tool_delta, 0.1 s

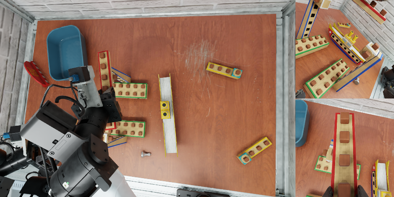R -185 418 60, -9 73 68, 99 -2 14, 31. L -357 483 -80, 85 30 43, 52 -55 -65, 93. Camera 696, -16 98 10, 99 17 0

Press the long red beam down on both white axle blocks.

R497488468489509516469 L512500508496506492501
